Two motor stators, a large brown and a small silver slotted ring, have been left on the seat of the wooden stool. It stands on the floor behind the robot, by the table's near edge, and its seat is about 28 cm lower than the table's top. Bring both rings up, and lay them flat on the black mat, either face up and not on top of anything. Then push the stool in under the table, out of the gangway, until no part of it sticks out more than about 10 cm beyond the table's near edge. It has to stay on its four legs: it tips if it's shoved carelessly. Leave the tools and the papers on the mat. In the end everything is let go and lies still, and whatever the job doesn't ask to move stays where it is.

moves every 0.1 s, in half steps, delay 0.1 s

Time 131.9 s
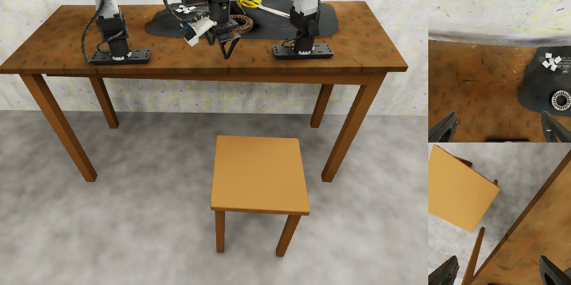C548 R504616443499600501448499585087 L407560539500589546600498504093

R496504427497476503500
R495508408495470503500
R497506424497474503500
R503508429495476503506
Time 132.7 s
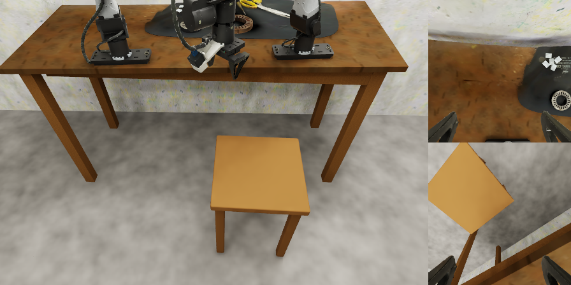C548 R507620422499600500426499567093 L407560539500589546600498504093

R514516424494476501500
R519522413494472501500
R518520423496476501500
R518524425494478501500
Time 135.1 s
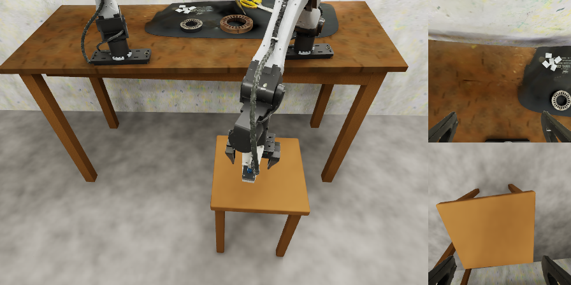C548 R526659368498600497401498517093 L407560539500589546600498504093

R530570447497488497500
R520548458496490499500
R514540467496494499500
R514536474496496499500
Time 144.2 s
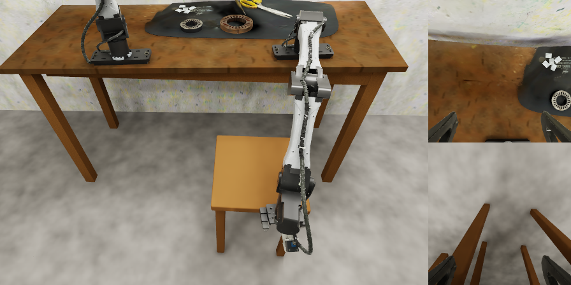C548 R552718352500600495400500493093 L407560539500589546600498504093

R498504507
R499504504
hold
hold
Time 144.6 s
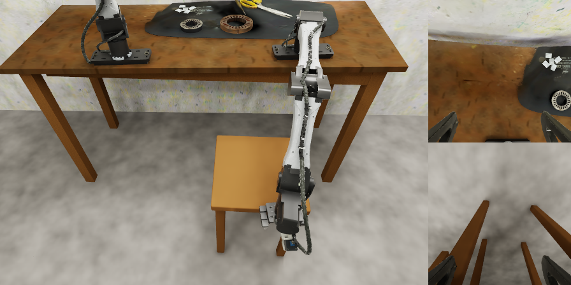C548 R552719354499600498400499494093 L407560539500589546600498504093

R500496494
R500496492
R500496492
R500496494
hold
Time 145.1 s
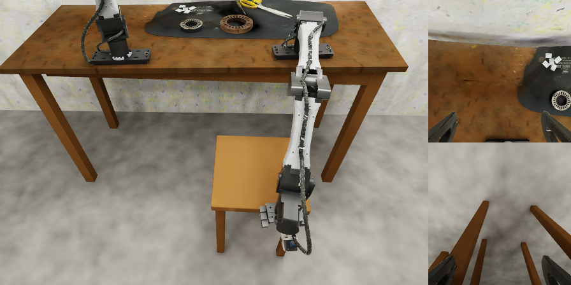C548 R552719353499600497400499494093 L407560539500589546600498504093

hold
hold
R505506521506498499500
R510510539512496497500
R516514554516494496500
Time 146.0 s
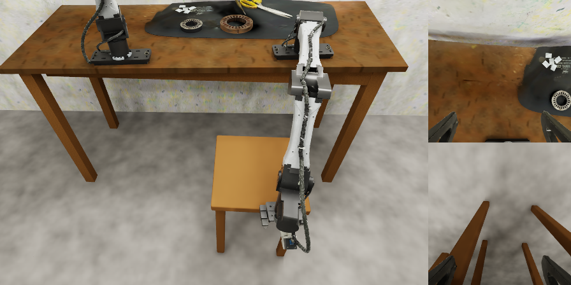C548 R552720354499600496400499495093 L407560539500589546600498504093

R545524606536482479500
R555526610537480474500
R564528614537476468500
R571528616536474464500
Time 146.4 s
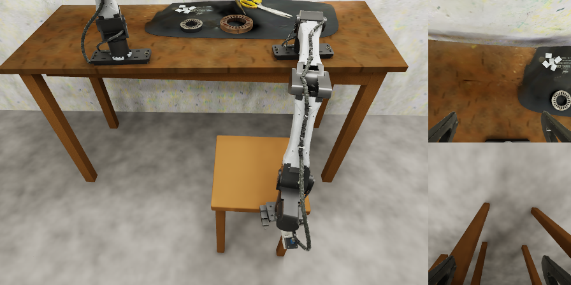C548 R553720354501600494400500494093 L407560539500589546600498504093

R575528619538474462500
R576530623538474462500
R577530625540474461500
R576532629540472461500
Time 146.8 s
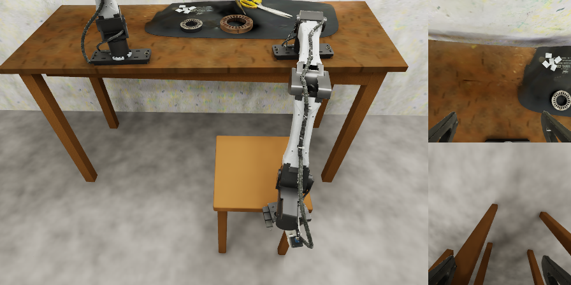C548 R557720355511599493401510487093 L407560539500589546600498504093

R567532627541476467500
R568534631541476467500
R562534631543480473500
R556536630541484475500
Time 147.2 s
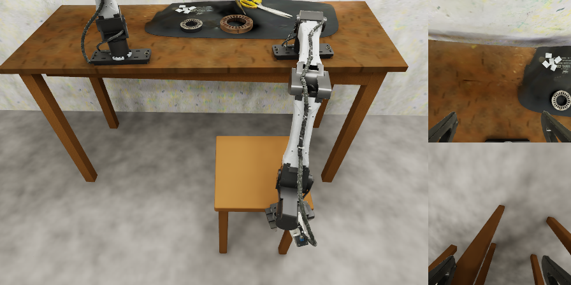C548 R561719355519598493404518480093 L407560539500589546600498504093

R560538633543482473500
R559538634543482475500
R554538633544484477500
R550538632545486480500
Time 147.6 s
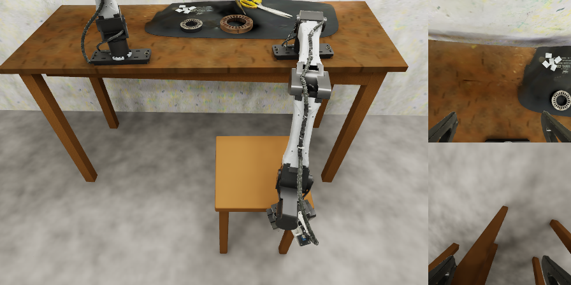C548 R563719355522597493405520478093 L407560539500589546600498504093

R548538632545486480500
R548538632545488480500
R548538632543488483500
R548538632543488483500
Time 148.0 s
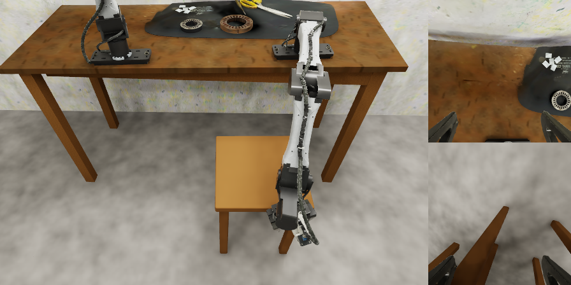C548 R563719355523597493405521477093 L407560539500589546600498504093

R548538632543488483500
R556538632544484477500
R557538634544484477500
R555540637544484479500
R551540636545486480500
R549540636545486480500
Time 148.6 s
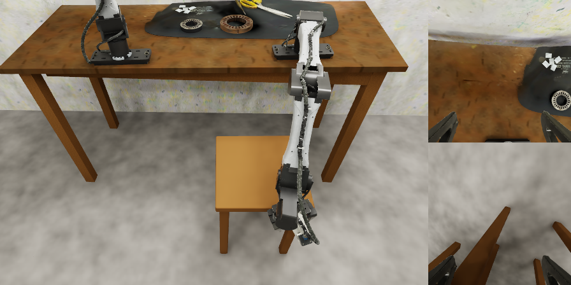C548 R564719356525597493406523476093 L407560539500589546600498504093

R549540636545486482500
R549540636545486482500
R546540635543488483500
R546540633544488485500
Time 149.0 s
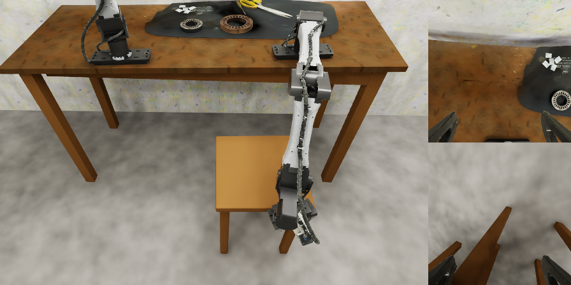C548 R564719356526596494406524475093 L407560539500589546600498504093

R546540633544488485500
R555540635542484479500
R555540635542484479500
R553540635544484479500
R551540636545486480500
R549542638545486482500
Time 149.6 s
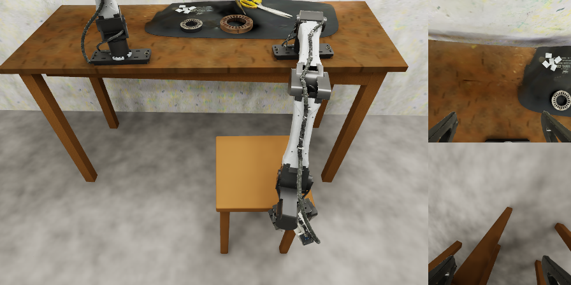C548 R565719356528596494407525474093 L407560539500589546600498504093

R549540638545486482500
R547540637545486482500
R547542637545486482500
R547540637545486482500
R547540637545488482500
R547540637546488484500
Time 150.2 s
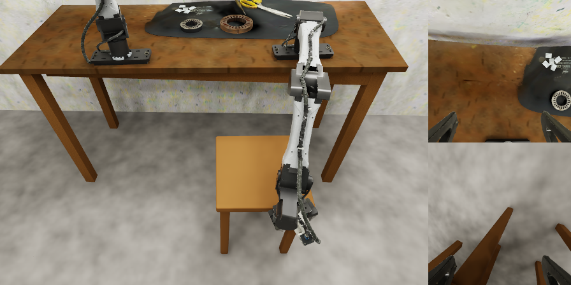C548 R565719356528596494407526474093 L407560539500589546600498504093

R547540637546488484500
R547542639546488484500
R547540637546488484500
R500500500500500500500
hold
R501502504
R503502505
R491504513511504510500
R481504521518510520500
R472504528526514529500
R467504533529518532500
R464504536531518531500
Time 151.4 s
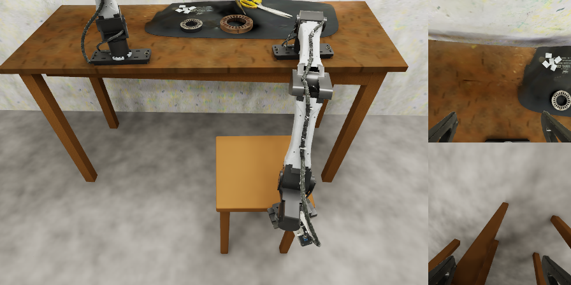C548 R563719357519598498404519479093 L407560539500589546600498504093

R463504542531518531500
R469504541530516528500
R473502542527514524500
R486508557529508515500
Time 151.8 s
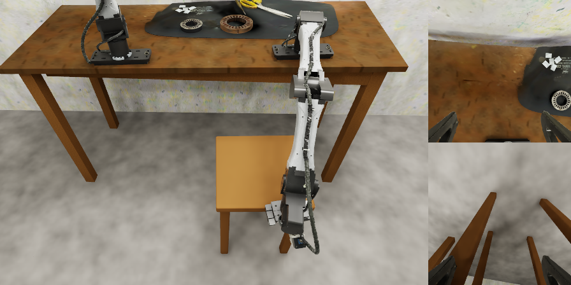C548 R557720358504600508401505489093 L407560539500589546600498504093

R494510574533502508500
R500516591536498503500
R503520609544494501500
R511520611543490497500
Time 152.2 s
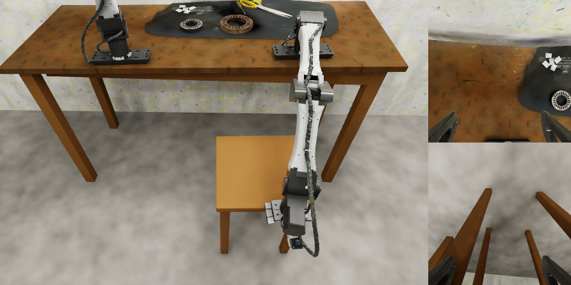C548 R557719359502599511400503492093 L407560539500589546600498504093

R518518613544488495500
R526518619546484493500
R533518624549480492500
R543518629551478489500
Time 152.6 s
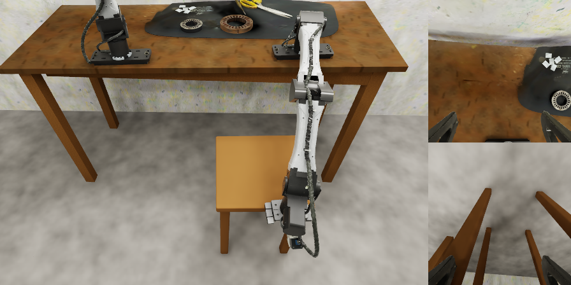C548 R557719359501599511400502492093 L407560539500589546600498504093

R551516636554474486500
R547518637554476484500
R545518637554478484500
R543520638552482487500
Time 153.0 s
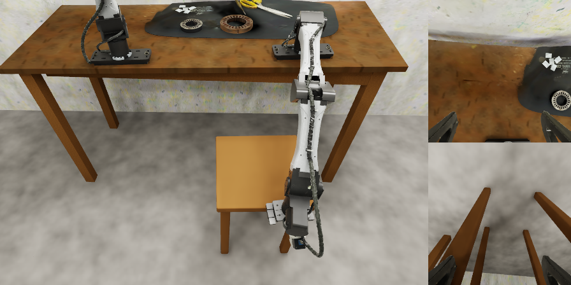C548 R558719359500599512401501488093 L407560539500589546600498504093

R548520641553480482500
R548520641553482482500
R547520637551482483500
R541520638552482485500
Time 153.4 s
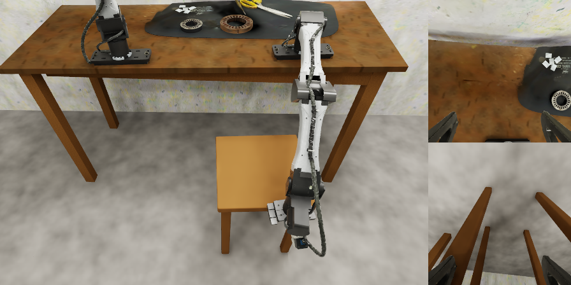C548 R559719360501599512401503487093 L407560539500589546600498504093

R546520641553480480500
R550518642552478477500
R546518641552478479500
R541518638551480483500
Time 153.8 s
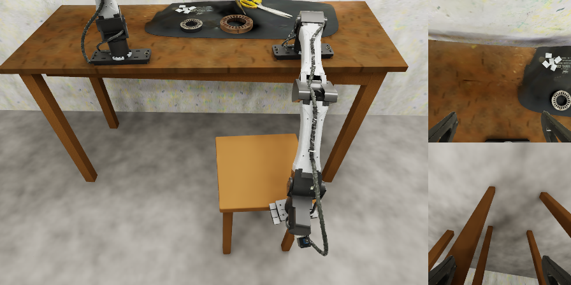C548 R562720361505599513402508484093 L407560539500589546600498504093

R544516640551478481500
R537518639551480483500
R544518643550478479500
R540518643551478481500
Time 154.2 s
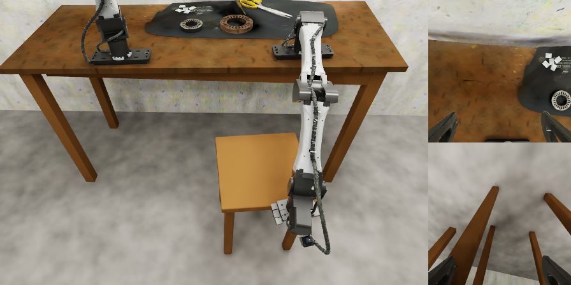C548 R564720362508599514402511481093 L407560539500589546600498504093

R537516639549480483500
R540516641551478481500
R543516646550476479500
R538516643551478481500
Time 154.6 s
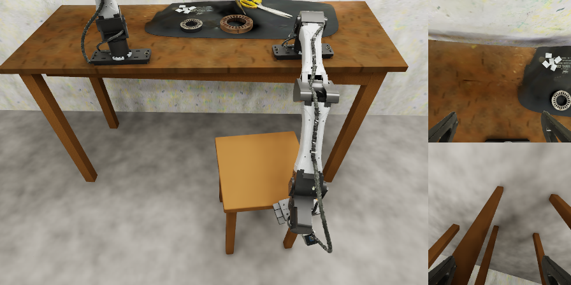C548 R567721364513598516404516478093 L407560539500589546600498504093

R533516640549480483500
R536516642551478481500
R531516641549480483500
R539518647550478479500
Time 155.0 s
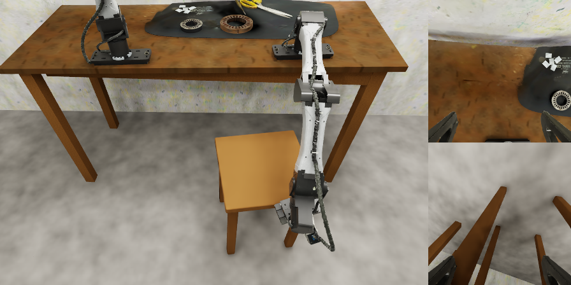C548 R569721365516597517405520475093 L407560539500589546600498504093

R535518646551480481500
R532518643549482483500
R534518642549480481500
R537520645548478478500
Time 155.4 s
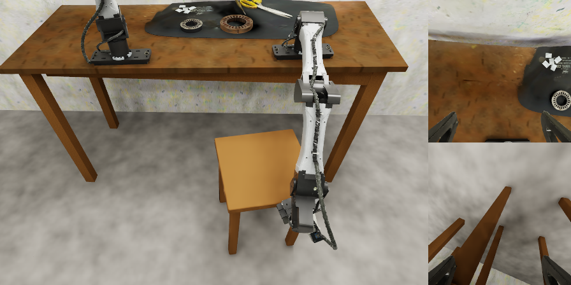C548 R571721366520596519407525472093 L407560539500589546600498504093

R534520644548478480500
R530520643549482483500
R526518642550484487500
R530520645549482483500
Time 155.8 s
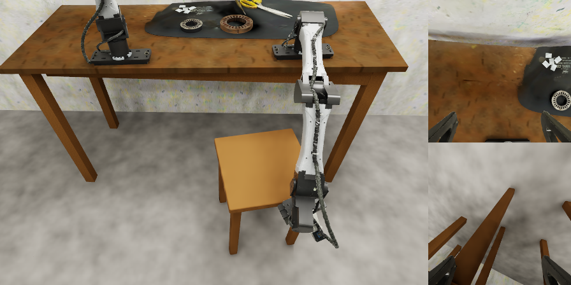C548 R573721367523595519409528469093 L407560539500589546600498504093

R530520645549482483500
R528518645550482485500
R527518646550484487500
R527520646552486487500
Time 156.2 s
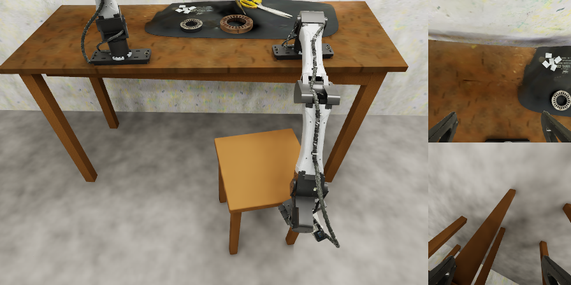C548 R574721367525595519410530467093 L407560539500589546600498504093

R522518645551486489500
R522518643551486489500
R528516644550484485500
R529516641547480484500
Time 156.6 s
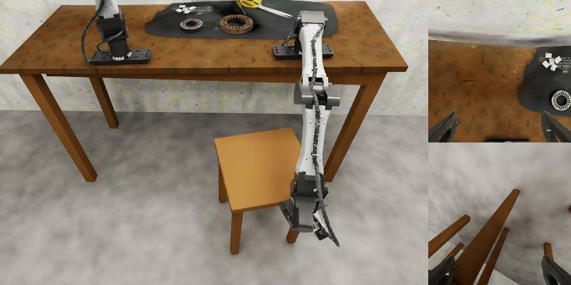C548 R576722369529593522412535467093 L407560539500589546600498504093

R526512636546478484500
R519508625542478485500
R513504616538478486500
R508502607534478487500
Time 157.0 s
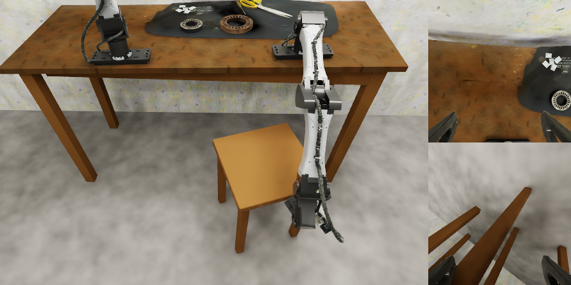C548 R583724378536588531418546465093 L407560539500589546600498504093

R507500601532478488500
R506498597530480488500
R500494572525484492500
R494492551517490496500
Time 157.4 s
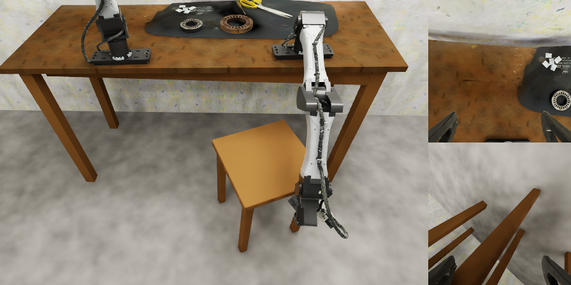C548 R587725383540584536425553461093 L407560539500589546600498504093

R490490533512494499500
R487490522509496502500
R489488513507498502500
R489488507504498501500
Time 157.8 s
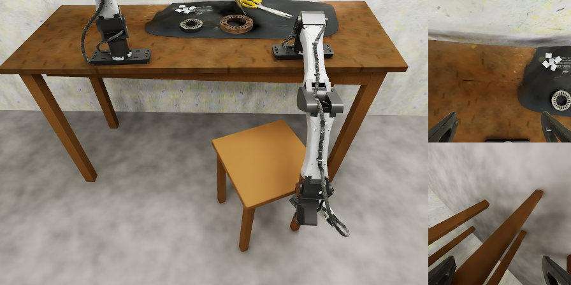C548 R588725384542583537427555460093 L407560539500589546600498504093

R488488501
R489488497502500501500
R490486492500500500500
R490486492
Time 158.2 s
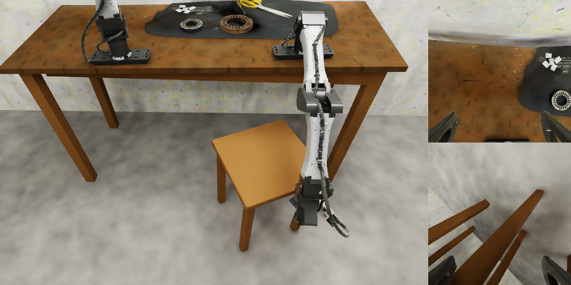C548 R588725384542583538427555460093 L407560539500589546600498504093

R490488492
R490486492
R490486492
R488486493
R488486493
R490486492
R492488494
R492488494
R492488494
R492488494
R492488494
R492488494
R492488494
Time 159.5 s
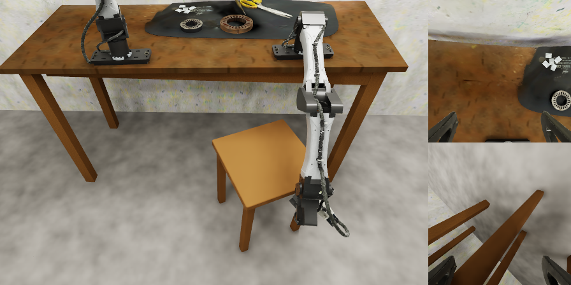C548 R588725384542583537427555459093 L407560539500589546600498504093

R493490496
R497492495
R499496496
R503498495
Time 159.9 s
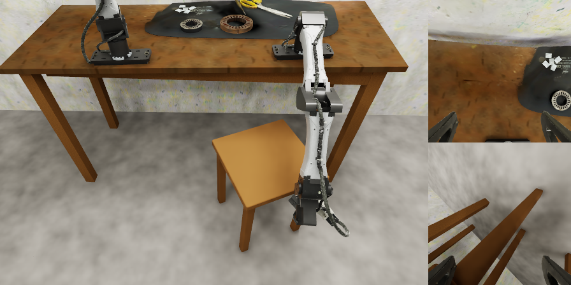C548 R587724384541583538428555459093 L407560539500589546600498504093

R503498495
R503500497
R503500497
R503500495
R503500495
R503500495
R505504495
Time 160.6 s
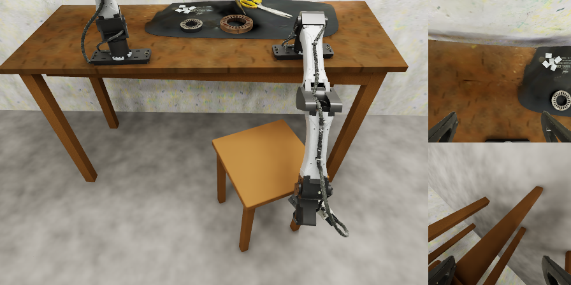C548 R587723384541582539427555460093 L407560539500589546600498504093

R505506495
R505506495
R494506467484504504500
R482508436473506509500
R481506435471504509500
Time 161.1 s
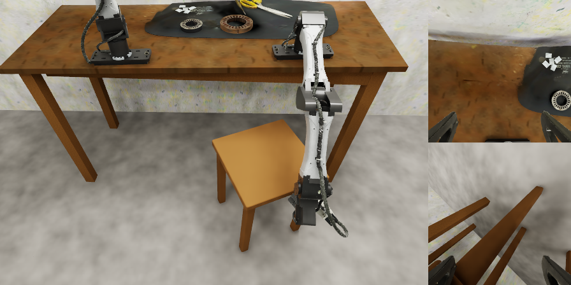C548 R586723384541583539426555460093 L407560539500589546600498504093

R459504418468506519500
R441496406466510527500
R441494404466510527500
R427486401467512531500
